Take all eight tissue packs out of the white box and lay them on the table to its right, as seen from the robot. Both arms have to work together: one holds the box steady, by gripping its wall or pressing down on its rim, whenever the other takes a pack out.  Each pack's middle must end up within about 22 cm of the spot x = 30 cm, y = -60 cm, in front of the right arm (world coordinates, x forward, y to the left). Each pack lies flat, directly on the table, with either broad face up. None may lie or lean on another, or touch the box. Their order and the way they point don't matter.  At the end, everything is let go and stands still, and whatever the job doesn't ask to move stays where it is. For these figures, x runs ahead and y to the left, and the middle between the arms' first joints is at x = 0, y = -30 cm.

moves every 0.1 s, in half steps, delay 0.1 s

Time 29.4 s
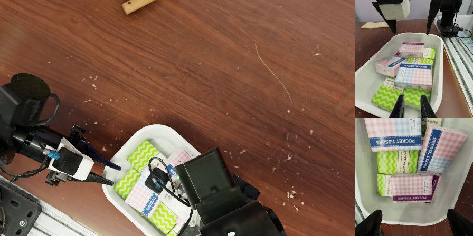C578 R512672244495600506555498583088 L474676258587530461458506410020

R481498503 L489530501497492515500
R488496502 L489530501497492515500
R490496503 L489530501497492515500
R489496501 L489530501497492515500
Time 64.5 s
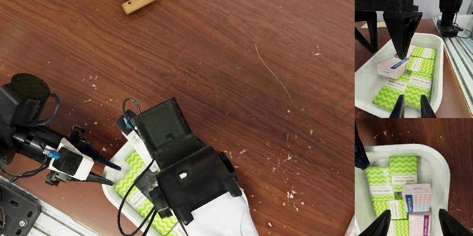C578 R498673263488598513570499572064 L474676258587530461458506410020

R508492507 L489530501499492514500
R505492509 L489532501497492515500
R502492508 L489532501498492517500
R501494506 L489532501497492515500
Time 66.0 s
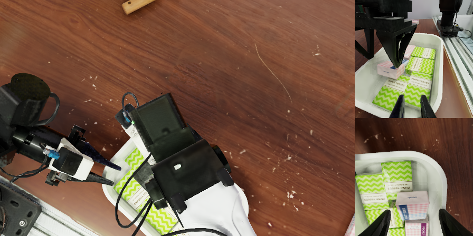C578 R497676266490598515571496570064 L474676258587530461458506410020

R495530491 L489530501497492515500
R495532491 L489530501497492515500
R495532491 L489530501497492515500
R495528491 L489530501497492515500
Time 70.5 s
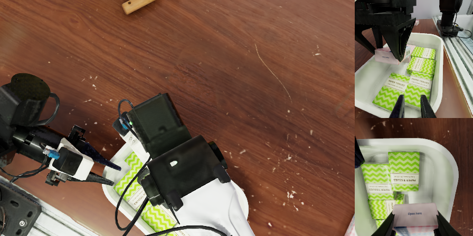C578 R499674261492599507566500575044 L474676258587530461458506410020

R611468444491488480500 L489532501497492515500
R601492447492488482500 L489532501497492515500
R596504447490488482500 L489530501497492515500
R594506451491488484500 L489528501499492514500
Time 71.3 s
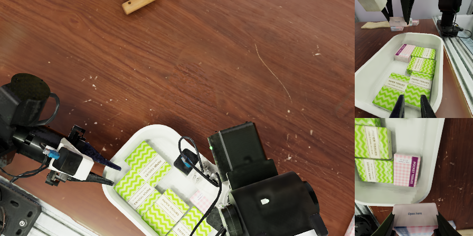C578 R526668247503600501560498580044 L474676258587530461458506410020

R595512448490486482500 L489530501499492514500
R593514449490486482500 L489532501498492517500
R590516448490486482500 L489530501497492515500
R591518450491486484500 L489532501497492515500
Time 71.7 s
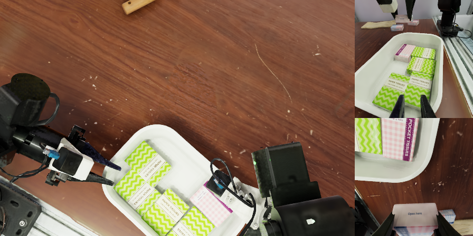C578 R539670240509600497557498582044 L474676258587530461458506410020

R590518453493486483500 L489532501498492517500
R591520454493486483500 L489530501497492515500
R591524457493486483500 L489530501497492515500
R591526462495486482500 L489532501498492517500
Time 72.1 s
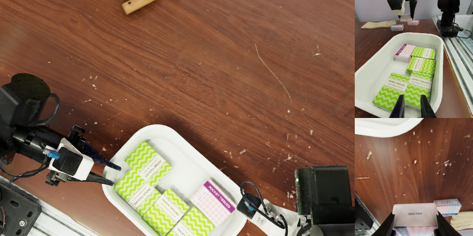C578 R552673232513599494554498584043 L474676258587530461458506410020

R590526464495486482500 L489530501497492515500
R579540470494488481500 L489532501497492515500
R568548474494488481500 L489532501498492517500
R555552479493490483500 L489530501497492515500
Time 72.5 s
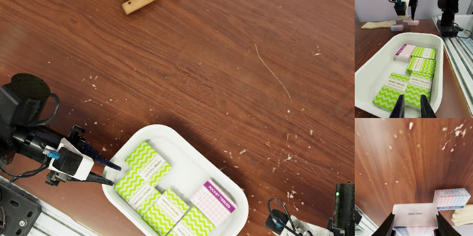C578 R564678227519598492552497585043 L474676258587530461458506410020

R547546486496492484500 L489530501499492514500
R537530493498494488500 L489532501498492517500
R524528489494496489500 L489532501497492515500
R515528485492498493500 L489532501497492515500
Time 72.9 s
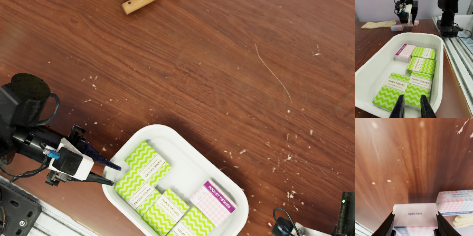C578 R569684225524597493549494587043 L474676258587530461458506410020

R510530481488500495500 L489532501498492517500
R508528477486500496500 L489530501499492514500
R509524479488500495500 L489530501499492514500
R508524477488500495500 L489532501498492517500
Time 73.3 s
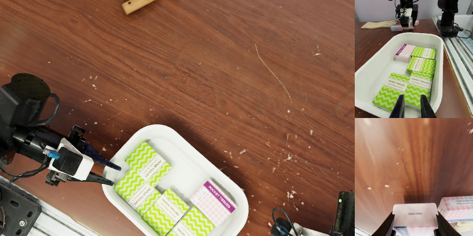C578 R569688224524597491549496587043 L474676258587530461458506410020

R508524477488500495500 L489532501497492515500
R508524477488500495500 L489532501497492515500
R509518479490502494500 L489532501498492517500
R510512481491502496500 L489530501499492514500
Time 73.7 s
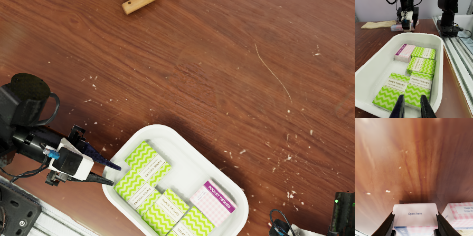C578 R569691223524596489549498587043 L474676258587530461458506410020

R508508482493502495500 L489530501497492515500
R508506482493502495500 L489532501497492515500
R508506482491500496500 L489530501497492515500
R508506482491502496500 L489530501497492515500
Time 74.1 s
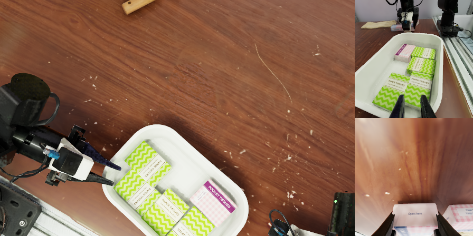C578 R569691223524596489549498587043 L474676258587530461458506410020

R507506483493500495500 L489530501499492514500
R504504486494500497500 L489530501497492515500
R502502492 L489530501497492515500
L489532501497492515500
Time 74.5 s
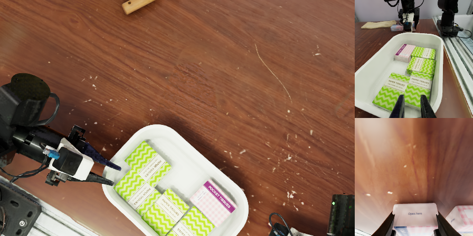C578 R570692221526596486549499587043 L474676258587530461458506410020

L489530501497492515500
L489530501497492515500
L489530501499492514500
L489530501497492515500
R500498500500500500526 L489530501497492515500
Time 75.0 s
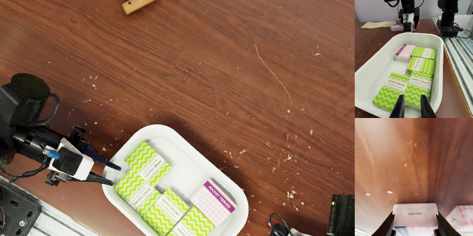C578 R570692221526595485549500587043 L474676258587530461458506410020

R500498500500500500526 L489530501497492515500
R501498502500500500516 L489530501497492515500
L489530501497492515500
L489532501497492515500
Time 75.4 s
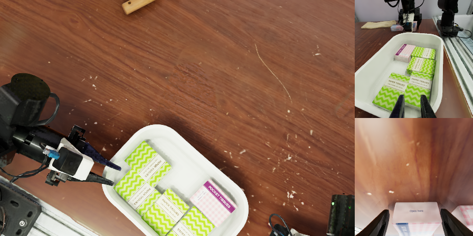C578 R570692221526595485549500587068 L474676258587530461458506410020

L489532501497492515500
R499484498500504500500 L489530501497492515500
R496470493498508501500 L489528501499492514500
R491458496505524502500 L489530501499492514500
R486452499512536500500 L489530501497492515500
R472454506516548500500 L489532501498492517500
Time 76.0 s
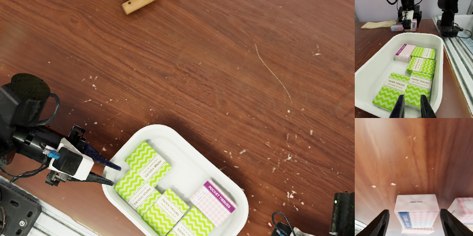C578 R570689220526595483551501586068 L474676258587530461458506410020

R458458511517552502500 L489530501497492515500
R449462514518554504500 L489532501497492515500
R445462516518554504500 L489532501498492517500
R446460518520556503500 L489530501497492515500
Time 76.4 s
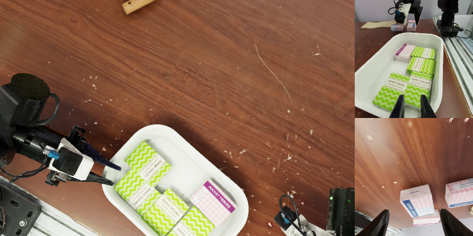C578 R565682223524596486571493570068 L474676258587530461458506410020

R445460521520556503500 L489530501497492515500
R447462520521558505505 L489532501498492517500
R449464519523558504505 L489532501497492515500
R453468519523558504500 L489530501497492515500
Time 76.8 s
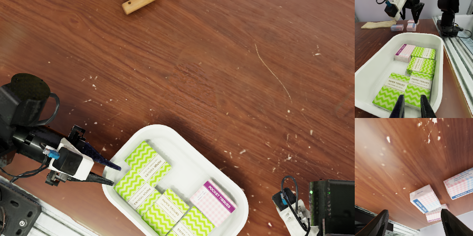C578 R559677226522597488584488553070 L474676258587530461458506410020

R453470519523556504500 L489532501498492517500
R452472522523556504500 L489530501499492514500
R452474524523556504500 L489532501497492515500
R451476527524558503500 L489532501498492517500
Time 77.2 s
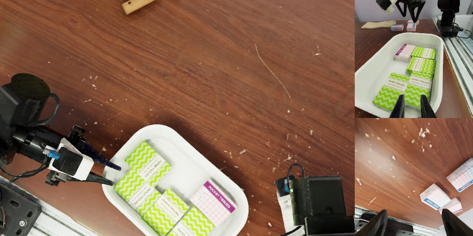C578 R551673230519598493595483526072 L474676258587530461458506410020

R451480527523558505500 L489530501497492515500
R449484528523558504500 L489530501499492514500
R447486529523558504500 L489532501498492517500
R445490533523558504505 L489532501497492515500
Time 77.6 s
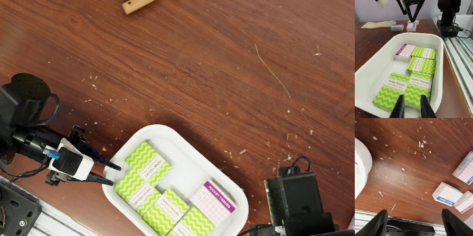C578 R544670233518598498598482500072 L474676258587530461458506410020

R445492533523558504505 L489532501497492515500
R444494535523558504500 L489532501497492515500
R442494539525558504500 L489530501499492514500
R439496543527558503500 L489530501499492514500
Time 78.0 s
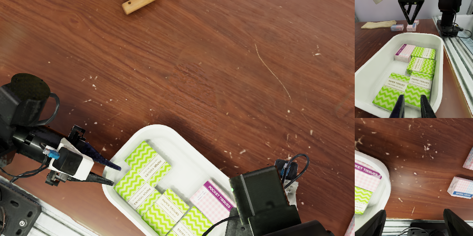C578 R536669236518598501595483475077 L474676258587530461458506410020

R440498544527558503500 L489530501499492514500
R439500547528558501500 L489530501497492515500
R441502546526554502500 L489530501497492515500
R458500539523542501500 L489532501497492515500
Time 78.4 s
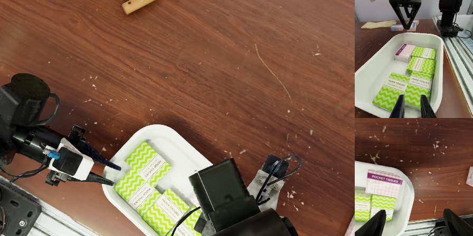C578 R526669240518598505586487451077 L474676258587530461458506410020

R465500535522536502500 L489532501497492515500
R470500532519532501500 L489530501497492515500
R467500532518526499500 L490528503499492514500
R468500529516522500500 L489530501499492514500
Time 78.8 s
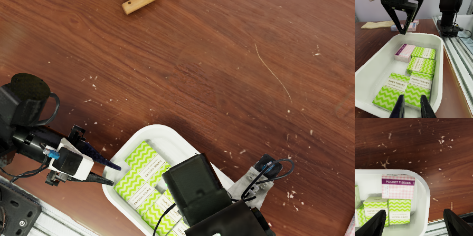C578 R520670243519598508577490437077 L474676258587530461458506410020

R475500525514518501500 L489530501497492515500
R479498525513514499500 L489530501499492514500
R481500524512510500500 L489530501497492515500
R479500523511506499500 L489530501497492515500
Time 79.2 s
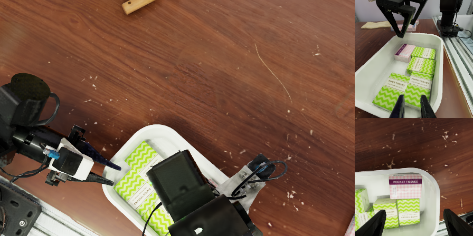C578 R517671245520598509571492430077 L474676258587530461458506410020

R478500521511504499500 L489532501497492515500
R481498520509504500500 L489530501497492515500
R489498517509502500500 L489530501499492514500
R494498515509502500500 L489530501499492514500
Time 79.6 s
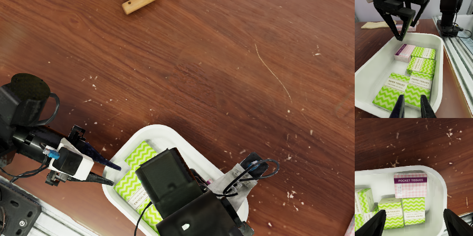C578 R515671246520597510570492429077 L474676258587530461458506410020

R494498515509500500500 L489530501497492515500
R494498515509500500500 L489532501497492515500
R496498514507500501500 L489530501497492515500
R497498511506500499500 L489530501497492515500
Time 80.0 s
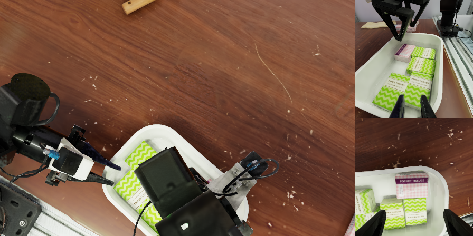C578 R514671247520597510570493428077 L474676258587530461458506410020

R497498506 L489530501499492514500
R497498504 L489530501497492515500
L489530501497492515500
L489530501497492515500
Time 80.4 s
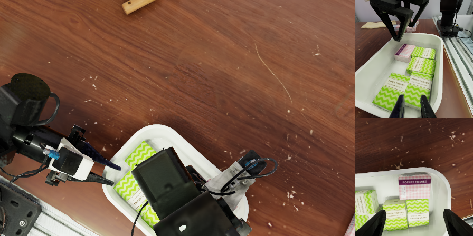C578 R514671248521597513570495428077 L474676258587530461458506410020

L489530501497492515500
L489532501497492515500
L489530501497492515500
L489530501497492515500
L489530501499492514500
L489530501497492515500
R502520504500500500506 L489530501497492515500
R505538509502498499506 L489530501497492515500
R507558508 L489530501497492515500
R510570501 L489530501497492515500
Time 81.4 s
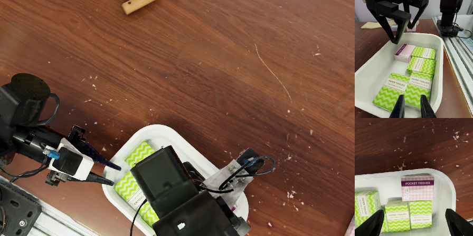C578 R513672249520597514570496428082 L474676258587530461458506410020

R507552501 L489532501497492515500
R505544502501498497500 L489532501497492515500
R505540502 L489530501497492515500
R507538496 L489528501499492514500
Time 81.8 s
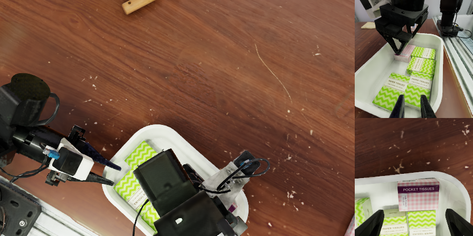C578 R514680249521597514570495428082 L474676258587530461458506410020

R510536492 L489530501499492514500
R509530495496500497500 L489530501497492515500
R507530496 L489532501498492517500
R509530495 L489532501497492515500
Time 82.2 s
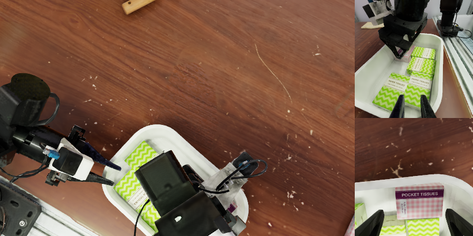C578 R514685249522597514570495428082 L474676258587530461458506410020

R508524493 L489532501497492515500
R510524492 L489532501497492515500
R507524492 L490528503499492514500
R509524491 L489528501499492514500
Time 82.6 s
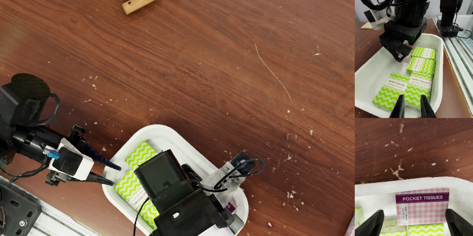C578 R514687250522597514570495428082 L474676258587530461458506410020

R510524490 L489530501499492514500
R510522490 L489530501497492515500
R510520490 L489532501498492517500
R510518490 L489532501497492515500
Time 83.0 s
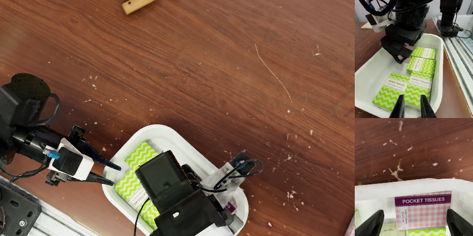C578 R514688250522597514570495428082 L474676258587530461458506410020

R510516490 L489532501497492515500
R510516490 L489532501498492517500
R510516490 L489530501499492514500
R510516490 L489530501499492514500
R508514489495500498494 L489532501497492515500
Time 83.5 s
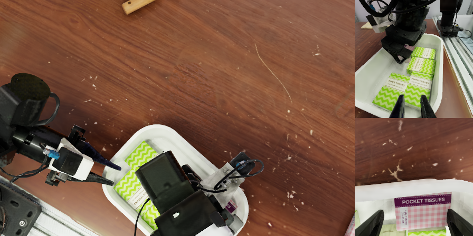C578 R514689250522597514570495428082 L474676258587530461458506410020

R508514489495498498494 L489530501497492515500
R506514490495498498488 L489530501497492515500
R504514491496498500488 L489530501499492514500
R502512492496500500488 L489530501497492515500
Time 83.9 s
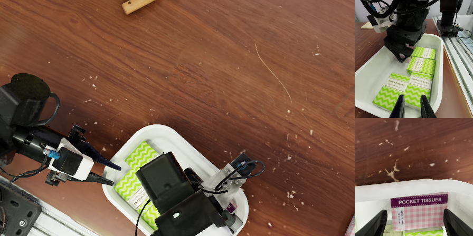C578 R515689249524596513570493429071 L474676258587530461458506410020

R500512496498500501488 L489532501497492515500
R496512497499500503488 L489532501497492515500
R496512500500500504488 L489530501497492515500
R496512500499500503494 L489530501499492514500
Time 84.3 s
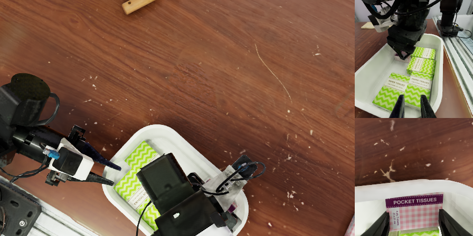C578 R515689248525596512570491429061 L474676258587530461458506410020

R496512500499500503494 L489530501499492514500
R496512500500500504494 L489530501497492515500
R496512500500500504504 L489530501497492515500
R496512500 L489530501497492515500
R496512500 L489530501497492515500
R496512500 L489530501497492515500
R496512500 L489530501497492515500
R496512500 L489530501497492515500
R496512500 L489530501497492515500
R496512500 L489530501497492515500
R496512500 L489532501497492515500
R496512500 L489532501497492515500
R496512500 L489530501497492515500
R496512500 L489528501499492514500
R496508500 L489530501499492514500
R496504502497500504500 L489532501497492515500
R491502505 L489532501498492517500
R489500508 L489530501497492515500
R486500512 L489530501499492514500
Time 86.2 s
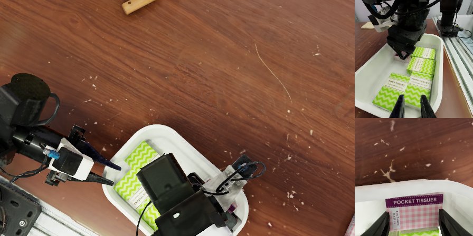C578 R515689248525596512570491429061 L474676258587530461458506410020

R484500516 L489532501498492517500
R484500513 L489530501497492515500
R486500512501500506500 L489532501497492515500
R489500508501500506526 L489532501498492517500
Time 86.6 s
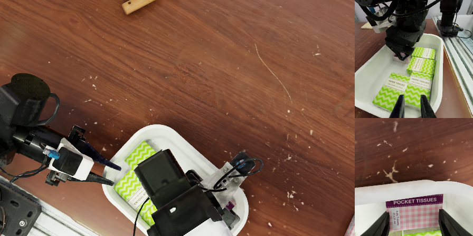C578 R515689249526596511569490429061 L474676258587530461458506410020

R488500507501500506526 L489530501497492515500
R489500506500500504517 L489530501497492515500
R495500498 L489532501498492517500
R497494499 L489532501497492515500
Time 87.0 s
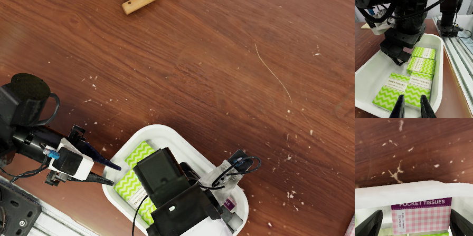C578 R514690250524596512570492429086 L474676258587530461458506410020

R498492501 L489532501497492515500
R496496505506498506500 L489532501498492517500
R493500508510496510500 L489530501499492514500
R497502504511496512500 L489530501499492514500
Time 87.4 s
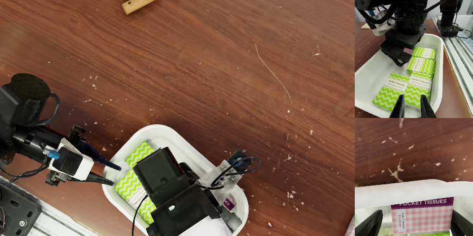C578 R513691250523597512570493429086 L474676258587530461458506410020

R503502496510498510500 L489532501498492517500
R504496498509498509500 L489532501497492515500
R501492502508498507500 L489532501497492515500
R500492504507498505500 L489532501498492517500
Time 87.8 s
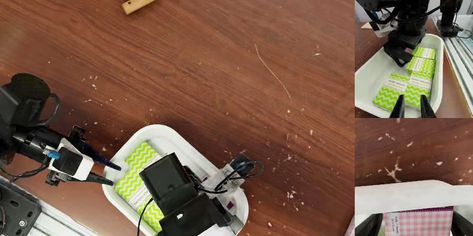C578 R513692249519597514570497429086 L474676258587530461458506410020

R501492502506498503500 L489530501499492514500
R501492502 L489530501499492514500
R502490499 L489532501498492517500
R501490502 L489530501497492515500
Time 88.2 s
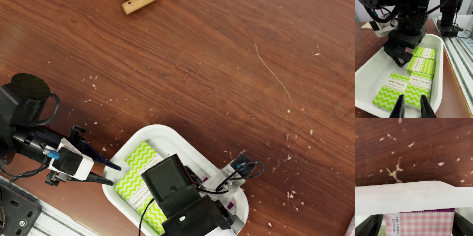C578 R513692250518597516571499429086 L474676258587530461458506410020

R501494502503500501494 L489532501497492515500
R502500499500500500494 L489532501498492517500
R504502498499500498488 L489530501497492515500
R502502499499500498488 L489530501497492515500
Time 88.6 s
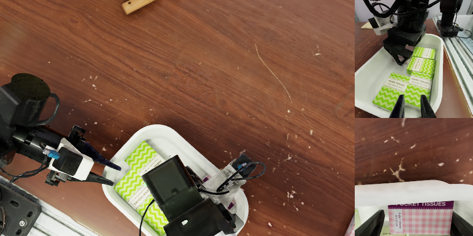C578 R513691250517597518571501430079 L474676258587530461458506410020

R502502499499500498488 L489532501498492517500
R502502499499500498488 L489532501497492515500
R502502499499500498488 L489532501497492515500
R500502500499500498488 L489532501498492517500
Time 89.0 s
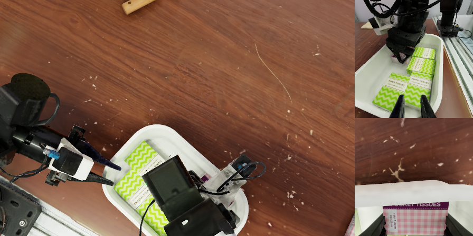C578 R513691250517597518571501430063 L474676258587530461458506410020

R502502499499500498488 L489530501499492514500
R500502500499500498494 L489530501499492514500
R500500500499500498494 L489532501498492517500
R502500499499500498494 L489530501497492515500
